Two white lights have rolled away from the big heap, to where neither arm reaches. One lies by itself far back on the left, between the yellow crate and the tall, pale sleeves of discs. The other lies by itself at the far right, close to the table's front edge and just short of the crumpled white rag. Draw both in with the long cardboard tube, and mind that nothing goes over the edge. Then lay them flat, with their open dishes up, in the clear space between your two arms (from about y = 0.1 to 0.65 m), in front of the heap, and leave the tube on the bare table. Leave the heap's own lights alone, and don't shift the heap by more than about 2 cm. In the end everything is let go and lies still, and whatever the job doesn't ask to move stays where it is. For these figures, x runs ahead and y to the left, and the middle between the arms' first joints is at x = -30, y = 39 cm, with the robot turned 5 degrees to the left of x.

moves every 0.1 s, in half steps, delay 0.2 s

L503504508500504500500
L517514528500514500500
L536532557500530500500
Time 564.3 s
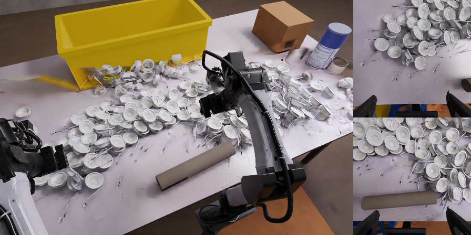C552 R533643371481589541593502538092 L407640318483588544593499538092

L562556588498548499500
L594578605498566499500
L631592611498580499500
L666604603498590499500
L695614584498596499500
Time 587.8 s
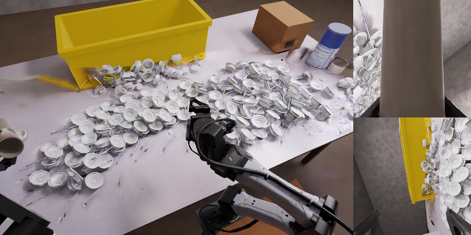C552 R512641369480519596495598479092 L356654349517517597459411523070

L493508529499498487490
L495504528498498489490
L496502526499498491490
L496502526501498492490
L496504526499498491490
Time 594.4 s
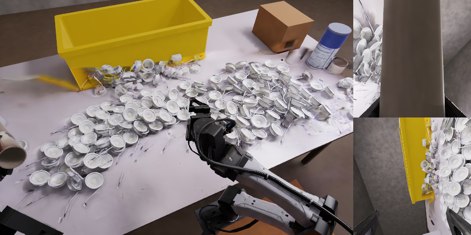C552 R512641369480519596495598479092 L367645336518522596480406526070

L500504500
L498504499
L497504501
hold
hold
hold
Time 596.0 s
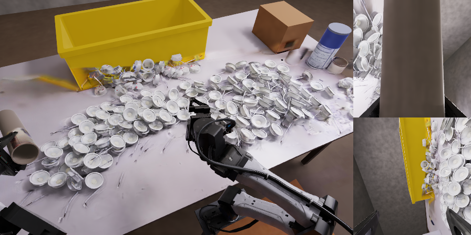C552 R512641369480519596495598479092 L375648342526521594479406527070

L566488534500510500490
L562490533498508499490
L565490538500510500490
L576488547501512503490
L562488533500508500490
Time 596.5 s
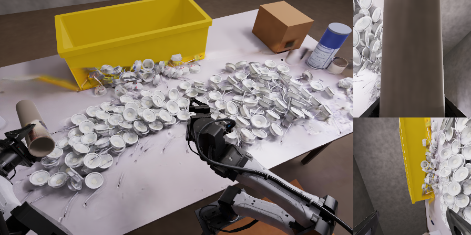C552 R512641369480519596495598479092 L387647350535519592482405526070

L561488532500508500490
L565488536501508503490
L577488545501510503490
L561488532499506502490
L556488532499506502490
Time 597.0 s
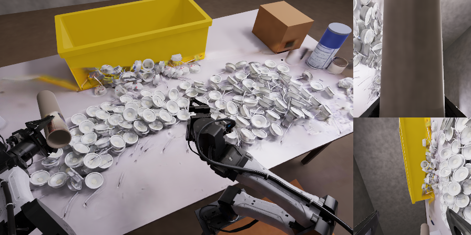C552 R512641369480519596495598479092 L400647358544518588485405527070

L560488538503506503490
L573488545503510503490
L558494533500506500490
L553500535498506499490
L556502543499506502490
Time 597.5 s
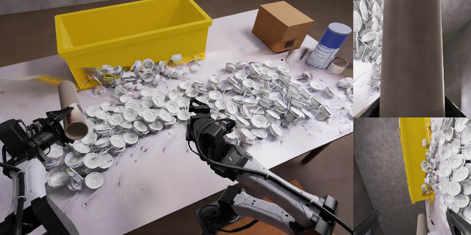C552 R512641369480519596495598479092 L414645365553516583488404526070

L568506550499508502490
L551502541
L549496540500504500490
L555492547504506501490
L567490554503508503490
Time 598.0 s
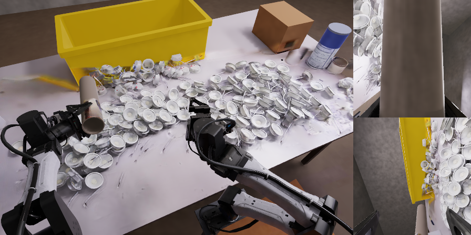C552 R512641369480519596495598479092 L427647371561516578490404527070

L552488544503506503490
L550480543507504505490
L557476546509506505490
L572478553507508503490
L557480541507506503490
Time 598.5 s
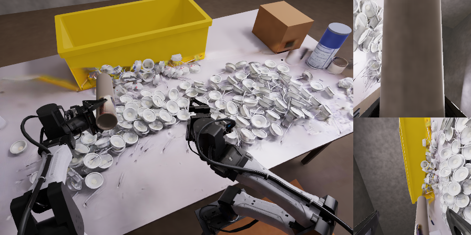C552 R512641369480519596495598479092 L439648378568515572491405529070

L555480541506504502490
L561480543507504503490
L570476551509506504490
L558480540507506503490
L558480540507504503490
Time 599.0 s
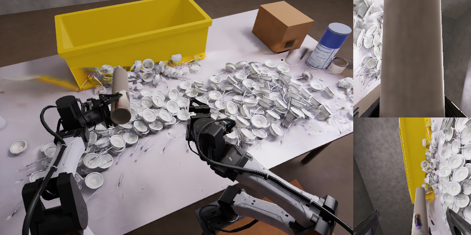C552 R512641369480519596495598479092 L452649384574514565494404528070

L564478540509506504490
L576476547511508504490
L562478535509506504490
L562480535510506502490
L567480537510506502490
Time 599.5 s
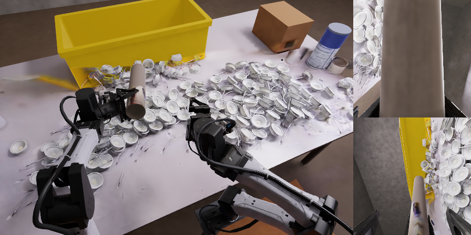C552 R512641369480519596495598479092 L466649389581514558497404527070

L578478543510508502490
L565480532508504501490
L566480530508504501490
L569480531508506501490
L580478537510508502490
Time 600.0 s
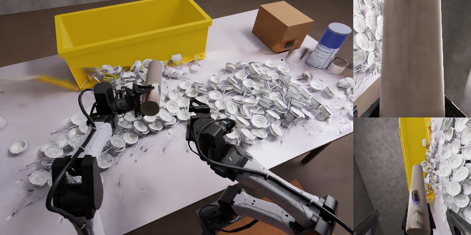C552 R512641369480519596495598479092 L479649393586513550499403526070

L566482528508506501490
L570484525506506500490
L573484528506506500490
L578482530508508501490
L569486522506506500490
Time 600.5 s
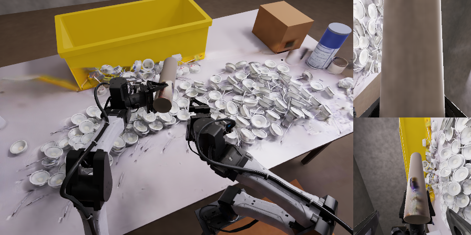C552 R512641369480519596495598479092 L492649398590511542501403524070

L561486519506504500490
L552482520506502500490
L548480521508502501490
L547482516508502501490
L542484514508500501490
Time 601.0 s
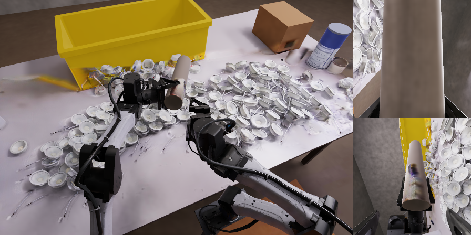C552 R512641369480519596495598479092 L503650401593511536503403523070

L536484512506500500490
L532484512506498500490
L530484512506498500490
L532484512506500500490
L532484512506500500490
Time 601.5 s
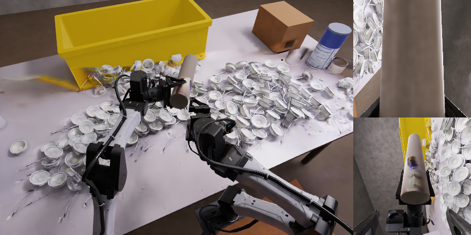C552 R512641369480519596495598479092 L509650402594511533503402522070

L526484510506498500490
L521484506506498500490
L518482505506496500490
L515482506506496500490
L515484506506496500490
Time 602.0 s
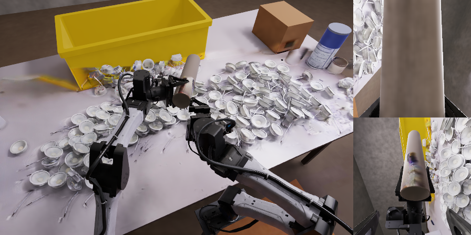C552 R512641369480519596495598479092 L511650403594511531504402522070

L517484507506496500490
L515486506506496500490
L509490505
L500498506
L496498505
L497498503
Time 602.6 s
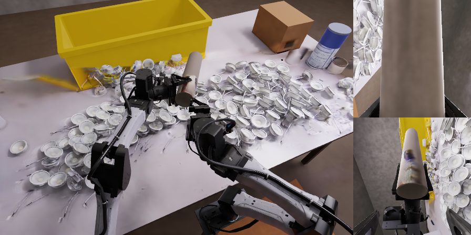C552 R512641369480519596495598479092 L514648403594510532504402519070

hold
hold
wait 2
R497502514
R495504530502498501500
R492506542
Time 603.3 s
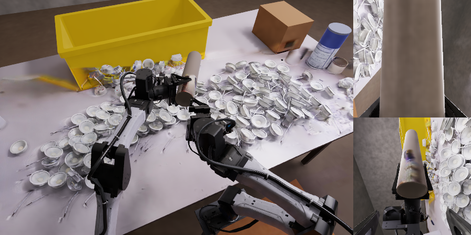C552 R512641369480519596495598479092 L514648403594510533504402519070

R491514546
R489516545500496494500
R489516545500496494500
R491516546498496493500
R491512546500496494500
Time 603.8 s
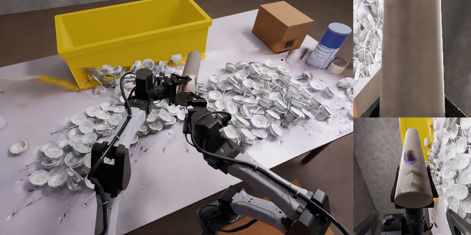C552 R510642377480518596493598480092 L514648403594510533504402519070

R494504532
R495498528
R497492529
R497492531
R498488523
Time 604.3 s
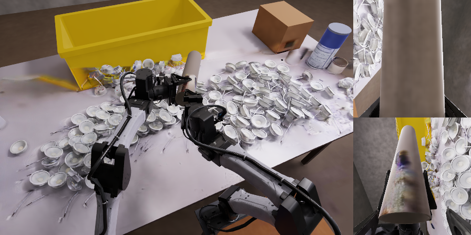C552 R508646384479520596495597478092 L514648403594510533504402519070

R498488521
R500486522
R499486525
R499488525
R499488525
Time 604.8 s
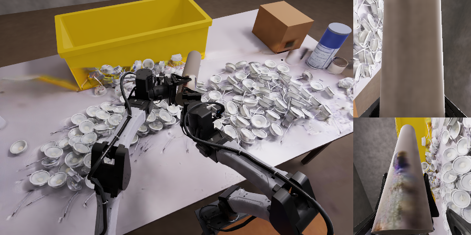C552 R507647388479520596495597478092 L514648404594510533504402519070

R498486521
R501484515
R502484511
R503484510
R503484510
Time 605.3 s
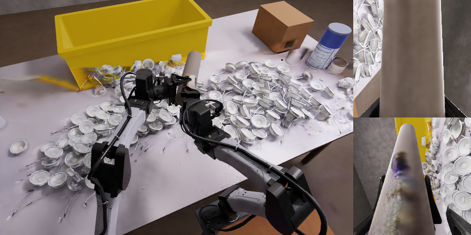C552 R506648390479521596495597478092 L514648404594510533504402519070

R503484510
R503484508
R503484503
R502486501
R500492500
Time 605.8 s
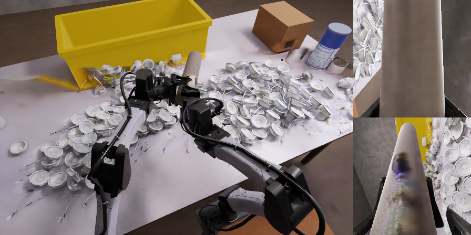C552 R507647392479520596497598478092 L514648403594510533504402519070

R502494501
R502496501
hold
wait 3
R500498500502500501460
R500498500502500501460 L499500502
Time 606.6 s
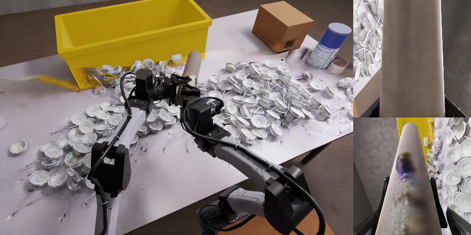C552 R507646392479520596497598479092 L514648403594510533504402519070

R501504498500500500460 L499500502499500502523
R501506498498500499460 L499500502499500502523
R501506498498500499460 L499500502500500500519
R501504498498500499460 L499508502
L499510502
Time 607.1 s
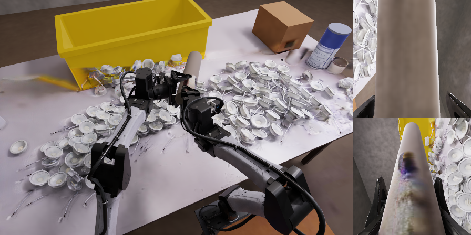C552 R507646392479519596496598480070 L514647403594509533504402518091

L499510502
L477508493
L456506485
L436504477
L420490473
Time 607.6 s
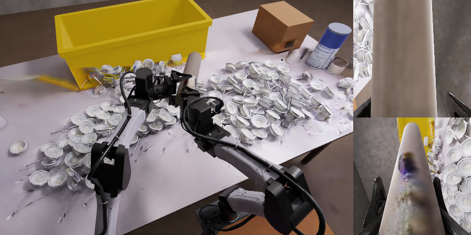C552 R506646392479519596497598479070 L513647403594510532504402518091

R522496519500506500490 L423480472504500501500
R545494539498510499490 L434482470505500504500
R558492550498514499490 L446490473504502506500
R559484553500512500490 L438502472505498510500
R557474552502510501490 L425508471507494516500
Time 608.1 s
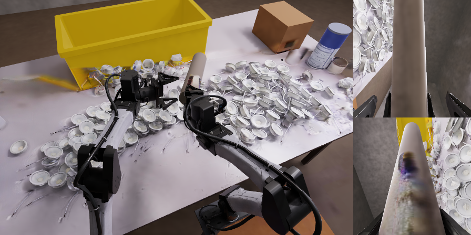C552 R512647395483521596496597478070 L501646400593511534504402519091

R554472549501508498490 L418506473511490517500
R557474548501508498490 L414502473517488522500
R561476547501508496490 L414506473520486527500
R560476545501508496490 L414510477519484529500
R564478540501508496490 L411512481521482529500
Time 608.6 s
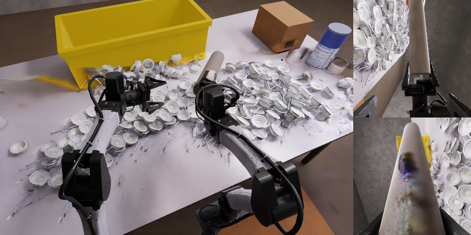C552 R527647405494524597493597476070 L487647394590520540513403519091

R565478538501508496490 L408516482520482531500
R564476535501506496490 L411518481518482531500
R566478534501506496490 L411518481517482533500
R571476532503508497490 L410520478516480532500
R568478530503506497490 L412520479514482531500
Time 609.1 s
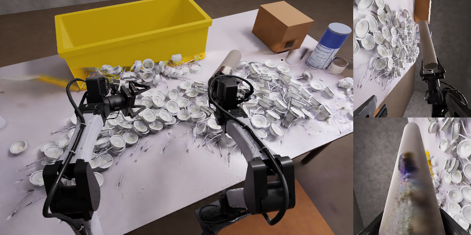C552 R543646412504526596490596474070 L470648390580531551528405513091

R569478527501506496490 L410520478514480531500
R572478524501506496490 L408522477513480533500
R569478522503506497490 L411524476510480530500
R572478519503506497490 L409524475509480531500
R574480518501506496490 L407526475509480531500
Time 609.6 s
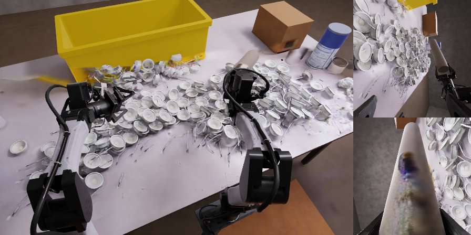C552 R560646417513528595487596474070 L454650386566539564545411509091

R573478516501506496490 L409526473507482531500
R572478513503506497490 L407526475506480530500
R571480510503506497490 L407528475506480530500
R574480507503506497490 L406530472504480529500
R547480507 L433526480502486522500
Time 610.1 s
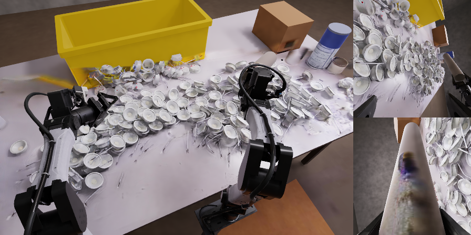C552 R577645418521529593484595474070 L437652382550545574559420509091

R545480505501502496490 L430524481502486522500
R552480503501502496490 L424526479501486524500
R570480501501504496490 L407528475501482526500
R555482502504504495490 L427522478500486522500
R551482501504502495490 L429524479498486521500
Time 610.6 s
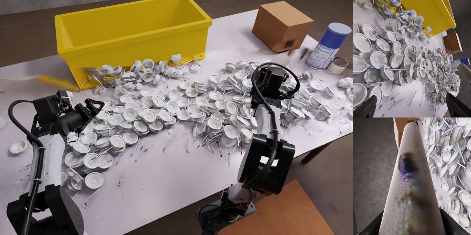C552 R590645417526531592481595474070 L422655379535550579569429514091

R554480499504502495490 L424526479498486523500
R570478497504504495490 L409530475495482524500
R554478499504502495490 L428528481495486518500
R551480496502502494490 L428534481493486517500
R554482493501502496490 L423540483491486518500
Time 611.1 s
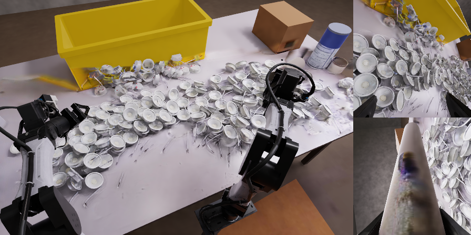C552 R603645415532531590479594475070 L407657376520553582577439521091

R569482488501504496490 L407544481489482522500
R554482493502502494490 L426544486490486515500
R551484490502502494490 L423546489488486515500
R552484488504502495490 L416544489487484516500
R567482483504504495490 L400542487486482518500
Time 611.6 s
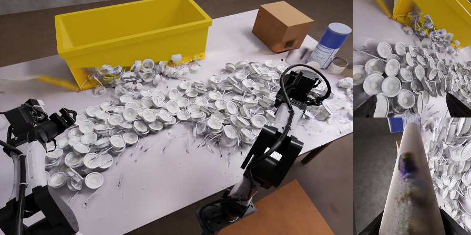C552 R616645411537532587477594476070 L394660373506557582581449530091

R552482488 L420534490490486515500
R550480487502502494490 L420534490488486515500
R551480483502502494490 L418538490486484514500
R565482476502504494490 L402542488483482515500
R550486483 L421540487485484511500
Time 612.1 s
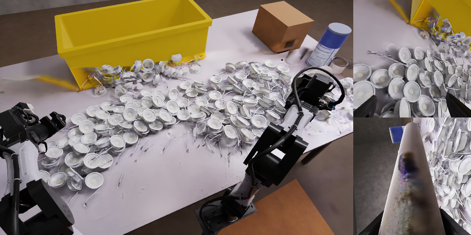C552 R627646406541532585474594477070 L380665371493562579582459539091

R550486483501502496490 L421540487485484511500
R552486482501500496490 L417540487482484512500
R564484473501502496490 L403544486480482514500
R550486481 L420542484483484511500
R547488484501502498490 L420544484483484511500
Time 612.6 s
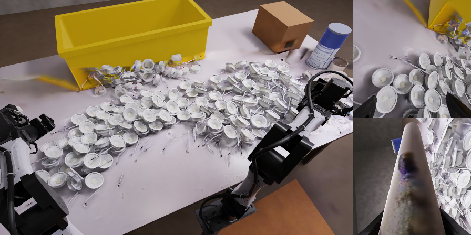C552 R639646400546533583472594479070 L366669370481566572581470550091

R550488487500502500490 L416542485482482512500
R563488482500504500490 L401546483482480514500
R551488485 L422544480483484511500
R546490492499502497490 L423546479483484511500
R544490498498500499490 L417546481483482511500
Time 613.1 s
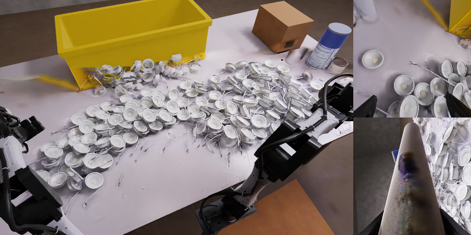C552 R649647395549535580468592479070 L353673370470570565579480558091

R550490498497502501490 L405550480480480512500
R540490496 L423550479482482508500
R542492501498502499490 L426558482484484507500
R549492506497502501490 L425560488484486509500
R554494506497502503490 L424564490484486507500
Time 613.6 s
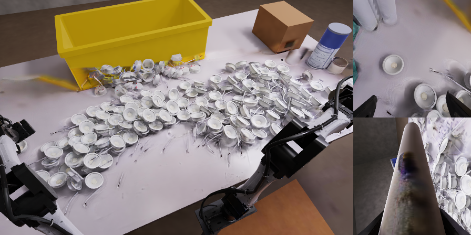C552 R659648392551540576463590478070 L337679368458572555574491567091

R560500506496504505490 L435578492486488503500
R558500510496504505490 L447578492489490502500
R555496513497504503490 L458572497491492501500
R538494508 L467552496496494500500
R535492505498504499490 L469544497497494501500
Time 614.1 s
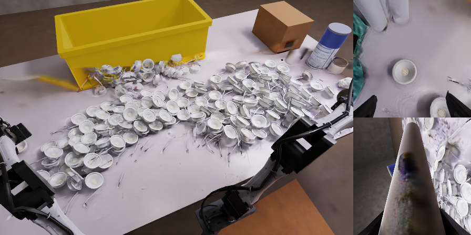C552 R668650393550546573456586476070 L327689369453574548570499571091

R533492504 L471540497
R535494505500504500490 L474542496
R531500503 L476548495496496499500
R529500503499504502490 L477544493
R527500502 L476542495
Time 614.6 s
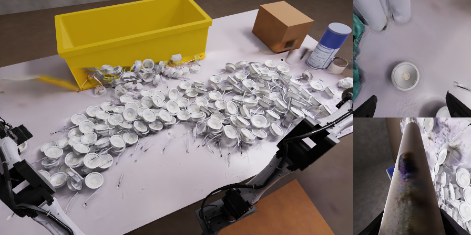C552 R673650394550549572454585475070 L325693371452573548570499571091

R527498502498504499490 L476540495
R527498502498504499490 L477540493
R522496500 L479538492
R517496500 L481532488
R513496499 L483528489
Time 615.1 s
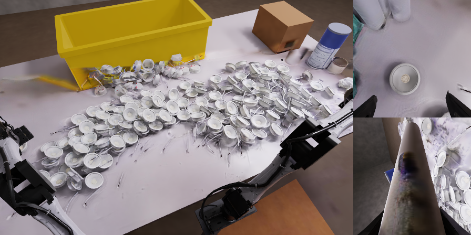C552 R677651395549551570451583474070 L324697372452573548570500571091

R511496500 L483526489
R511498500 L483526489
R511500500 L483526489
R509498499 L487526489
R506500500 L492516493
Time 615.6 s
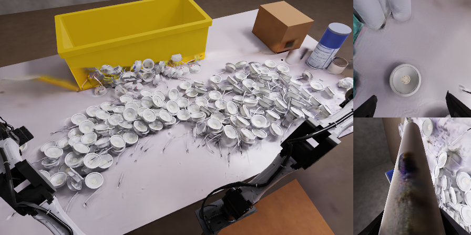C552 R678651395550551570451583474070 L323698372452573548570500572091

R504498500 L497504497
hold
hold
hold
hold
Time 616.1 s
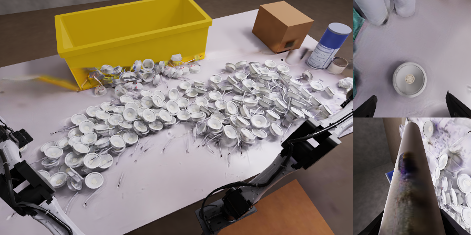C552 R679651394551551570451583474070 L321701370451574546569500573091

hold
R502516501 L486520509503500503500
R503530503 L471542519508498507500
R502550501 L468566522505498504500
R496570499497502507490 L473582515
R495568496497502507490 L480564512
R495556496 L484540509
R493550495 L489520506
